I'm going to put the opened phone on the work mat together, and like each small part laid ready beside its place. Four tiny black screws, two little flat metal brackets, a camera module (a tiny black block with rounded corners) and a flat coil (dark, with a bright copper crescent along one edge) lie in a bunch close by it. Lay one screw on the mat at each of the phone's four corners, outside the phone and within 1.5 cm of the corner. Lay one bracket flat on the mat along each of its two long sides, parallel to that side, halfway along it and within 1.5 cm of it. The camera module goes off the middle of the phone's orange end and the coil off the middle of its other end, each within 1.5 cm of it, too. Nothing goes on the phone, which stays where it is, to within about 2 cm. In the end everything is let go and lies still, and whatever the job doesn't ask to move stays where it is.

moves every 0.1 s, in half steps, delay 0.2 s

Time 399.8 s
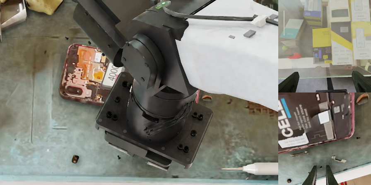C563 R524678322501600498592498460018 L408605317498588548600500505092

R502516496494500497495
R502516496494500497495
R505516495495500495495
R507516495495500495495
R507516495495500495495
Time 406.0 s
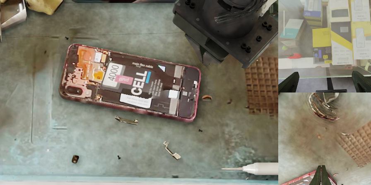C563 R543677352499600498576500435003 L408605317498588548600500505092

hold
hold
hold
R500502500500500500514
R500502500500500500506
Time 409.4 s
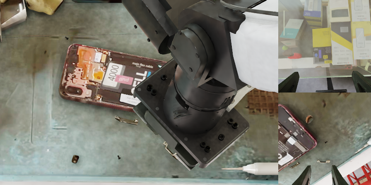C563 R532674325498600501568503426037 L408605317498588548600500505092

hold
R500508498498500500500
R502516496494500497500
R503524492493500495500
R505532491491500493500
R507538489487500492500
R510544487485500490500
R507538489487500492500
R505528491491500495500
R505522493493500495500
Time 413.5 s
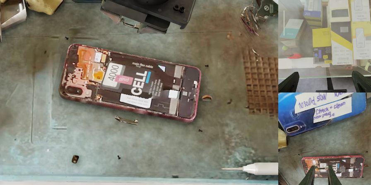C563 R518666360493599510598509481024 L408605317498588548600500505092

R521536490489492491500
R529550475483496488500
R529538479487498490500
R524526487491498493500
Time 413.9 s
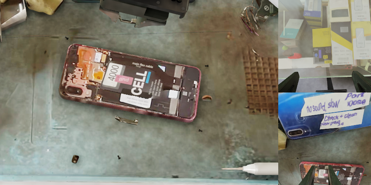C563 R519670359495600506599506486024 L408605317498588548600500505092

R519510496495498495500
R516504500
R516504500
R514504502
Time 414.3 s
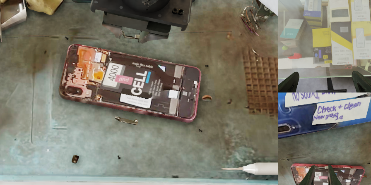C563 R520673357497600502599503486024 L408605317498588548600500505092

R512502503
R510502501
R506500503
hold
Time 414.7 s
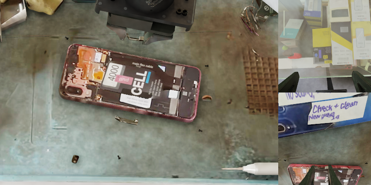C563 R522673357498600501599502486024 L408605317498588548600500505092

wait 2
R500506500
R502516498498502498500
R503524494494502497500
R505532493493502495500
R502524496494500497500
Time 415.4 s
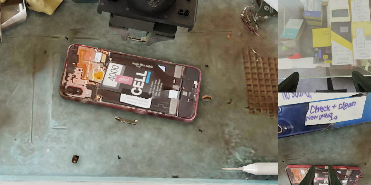C563 R522675357499600499599501487024 L408605317498588548600500505092

R500512498
hold
hold
hold
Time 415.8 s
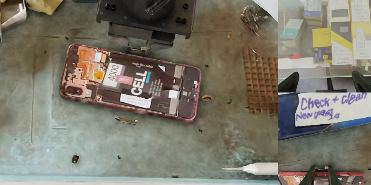C563 R522678356500600497599499487024 L408605317498588548600500505092

R500500502500502500514
R500500500500502500505
R495420511519502510500
R487338523538500521500
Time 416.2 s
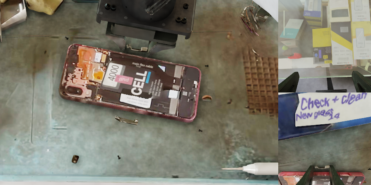C563 R522678356500600497599499487033 L408605317498588548600500505092

R487346510536504520500
R486378496528510517500
R486450448510526513500
R481500409499538510500
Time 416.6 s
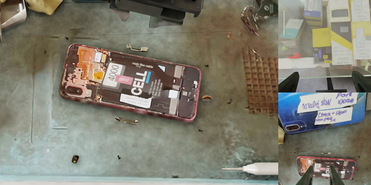C563 R521659358492599512599510486030 L408605317498588548600500505092

R474504382495548511495
R462484379500554516495
R464476383502560518494
R468480383500564518494
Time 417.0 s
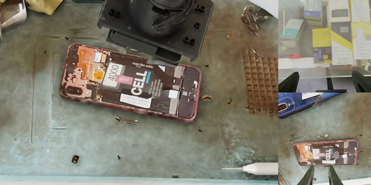C563 R519664339492599509593511464024 L408605317498588548600500505092

R475492408496554514494
R482500433495544509500
R493538459490530497500
R504574468482518486500
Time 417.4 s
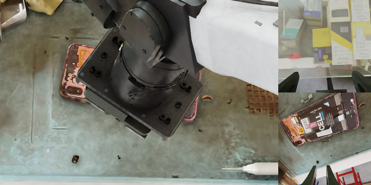C563 R516665326491599508582512445018 L408605317498588548600500505092

R501564478485510488500
R500544482491504493500
R493508489
R491496493
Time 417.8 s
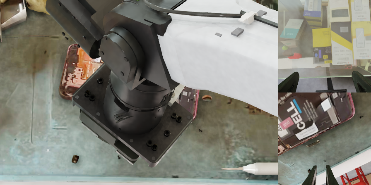C563 R518674323498600500578501438018 L408605317498588548600500505092

R491496493
R491496491
R493496493
R495496495
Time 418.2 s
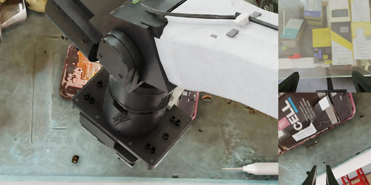C563 R517675322498600500578501438018 L408605317498588548600500505092

R496494500
R498492500
R498492500
R498492500
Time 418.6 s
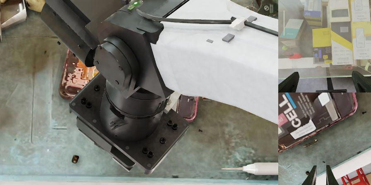C563 R517675322498600500578502438018 L408605317498588548600500505092

R498494500
hold
hold
hold
hold
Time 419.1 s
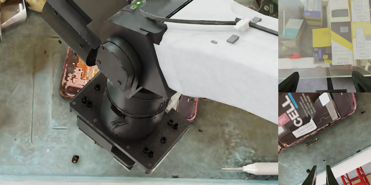C563 R517674322498600501578502438018 L408605317498588548600500505092

R500508498498500498500
R502516496497500496500
R505524495493500493500
R507532495491500493500
R509540493491500491500
R509546491489500489500
R509540491489500491500
R509532493491500491500
R507526495493500493500
R507524495493500493500
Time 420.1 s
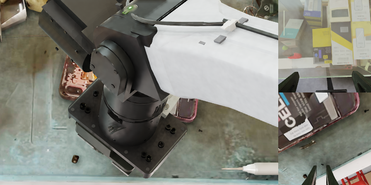C563 R517677321500600498578499438018 L408605317498588548600500505092

R507524495493500493500
R507524495493500493500
R504518498497500496500
R504516498
R504516498
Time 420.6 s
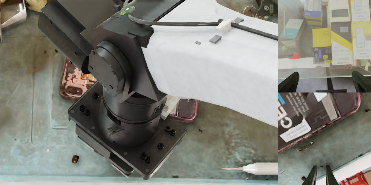C563 R517678321500600498578498438017 L408605317498588548600500505092

R504516497497500496495
R504516497497500496495
R506516497495500495494
R506516497495500495495
R507516495495500495495
R509516493495500493495
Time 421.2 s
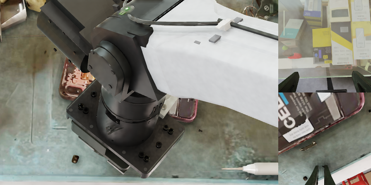C563 R516678321499600498578499438009 L408605317498588548600500505092

R511516491495500493495
R513516492495500493500
R513516492495500493500
R513516492495500493500
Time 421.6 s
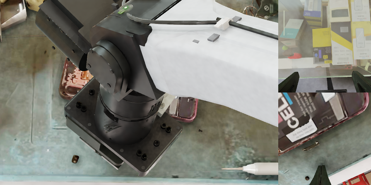C563 R516677322498600500578502438003 L408605317498588548600500505092

R500446504513500510507
R486376516531500528500
R479376522529500528500
R472396529524500521500
R450452544509500507500
R424478565504500502500
R399486588
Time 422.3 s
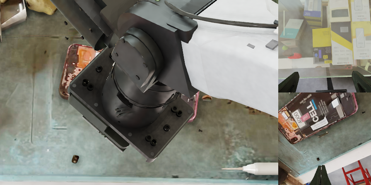C563 R513665324490599507578512438003 L408605317498588548600500505092

R392486594
R410478580507500505500
R432474560509500507500
R466488530504502502500
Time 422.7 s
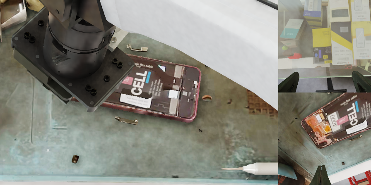C563 R496667339491599506578511439003 L408605317498588548600500505092

R488504513500502498500
R509526491495502493500
R523540479491500489500
R521528480493500491500
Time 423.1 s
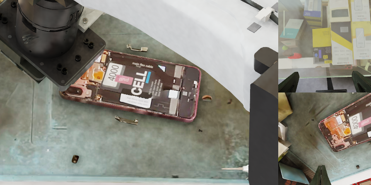C563 R495670340493600504578508438003 L408605317498588548600500505092

R511514489497500494500
hold
R500494502
R500494502
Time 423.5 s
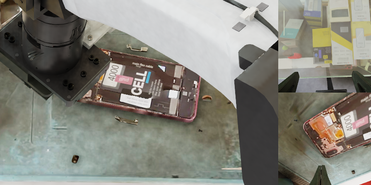C563 R497674338497600500578502438003 L408605317498588548600500505092

R500494502
R500494502
R500494502
R500496504
R502496504
R500496504
R500496502
R500496502
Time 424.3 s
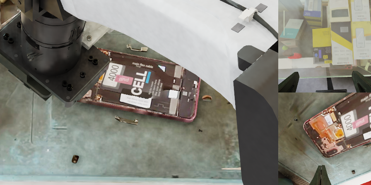C563 R497674338498600501579502438003 L408605317498588548600500505092

R500496502
R498496502
R498496502
R498496502
R498496502
R498496502
R498496502
R498496502
R498496502
R498496502
R498496502
R498496502
R500504500498500500500
R502512498
R502522496494500497500
R505530495495500495500
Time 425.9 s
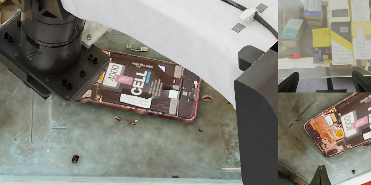C563 R497673338498600501578503438003 L408605317498588548600500505092

R505530495495500495500
R505526495495500495500
R504522497
R502520496
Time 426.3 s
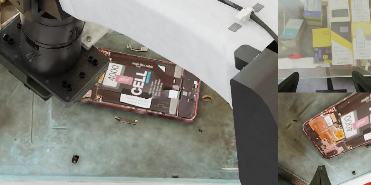C563 R497675338498600500578502438003 L408605317498588548600500505092

R502520496
R502518496
R502514496
R502508498
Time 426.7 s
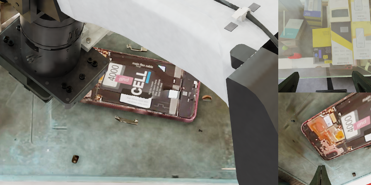C563 R498676337499600499578500438003 L408605317498588548600500505092

hold
hold
hold
R500502500498500500514
R500502500500500500506
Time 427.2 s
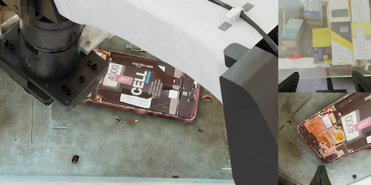C563 R498677337500600499578500438003 L408605317498588548600500505092

R491422509514500516500
R482342518528500532500
R487350507529494530500
R495386489521488523500
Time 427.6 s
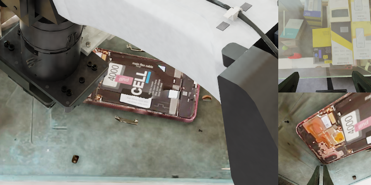C563 R497673338498600501578502438008 L408605317498588548600500505092

R524454438513468508500
R541502394506448499500
R543512394503448494510
R529500425504456498510
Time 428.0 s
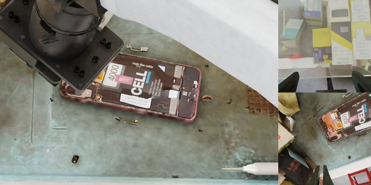C563 R500663329490599508586513450010 L408605317498588548600500505092

R521542456495472491506
R524592467482482480500
R517580478486490482500
R512556483489492489500
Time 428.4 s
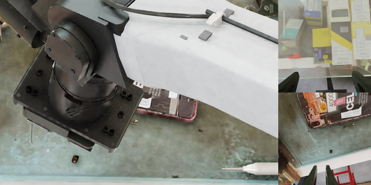C563 R504669322495600503592506462018 L408605317498588548600500505092

R505516489496494498500
R501502492
R501502492
R501502492
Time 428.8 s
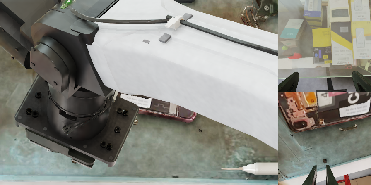C563 R505674321498600500593502462018 L408605317498588548600500505092

R503502492
R503498494
R500496498
R498494500
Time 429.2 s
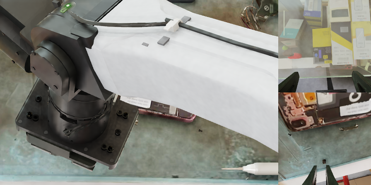C563 R505675320499600499593501464018 L408605317498588548600500505092

R498494500
R500494500
R500492500
R498492502
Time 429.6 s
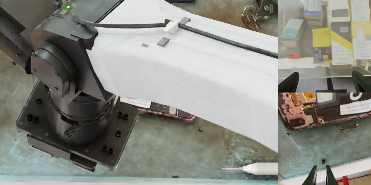C563 R505675320499600499593501464018 L408605317498588548600500505092

R498492502
R498494502
R500496502
hold
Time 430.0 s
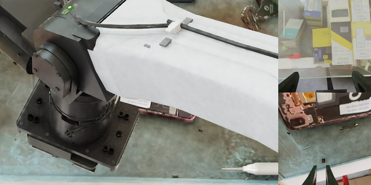C563 R505674320498600500593502464018 L408605317498588548600500505092

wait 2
R500506500500500498500
R502514498498500496500
R504522497497500494500
R506530497495500493500
R509536495493500491500
R511544493491500489500
R511544493491502489500
R511540493493500489500
R509534495493500491500
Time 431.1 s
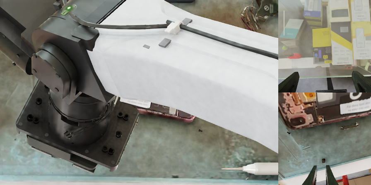C563 R505676320499600499593501464018 L408605317498588548600500505092

R509532495495500491500
R509532495495500491500
R509532495495500491500
R506526497495500493500
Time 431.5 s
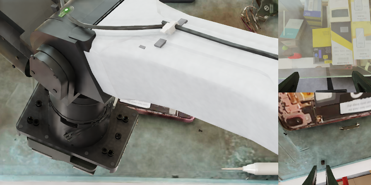C563 R505677319500600498593499464018 L408605317498588548600500505092

R504514498
R504514498
R504514498498500496495
R504514498498500496495
R506514499497500496494
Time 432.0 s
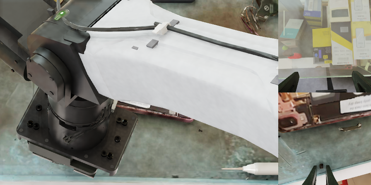C563 R505678319501600497593498465016 L408605317498588548600500505092

R506514499497500496495
R506514499498502496495
R508514497497502494495
R510514497497502494495
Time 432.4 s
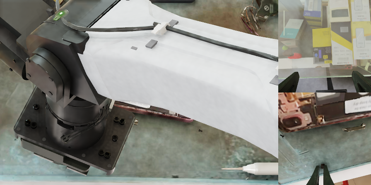C563 R504678320499600498594500465006 L408605317498588548600500505092

R510514497497500494500
R510514497497500494500
R510514497497500494500
R497438508513502512507
R484362518528502532500
R483364524527508529500
R482386532523516525500
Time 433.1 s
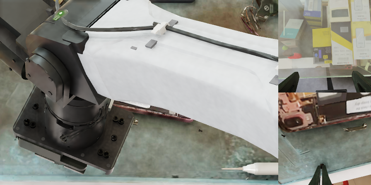C563 R504672320494600502593506465005 L408605317498588548600500505092

R483444556508544513500
R478472580499570508500
R471480609497590510500
R473486620495602509500
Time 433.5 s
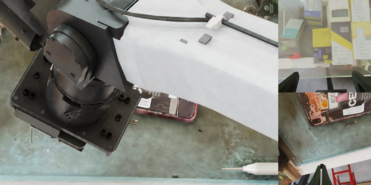C563 R500664325489599506587513453005 L408605317498588548600500505092

R471484623497606512500
R467480625498608514500
R474478602502588514500
R480478578505570513500
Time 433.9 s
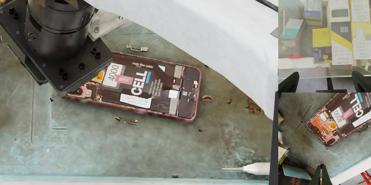C563 R495666343492600505555509417005 L408605317498588548600500505092

R497492542501546506500
R505506523498528500500
R522528501493518493500
R531540492489512489500
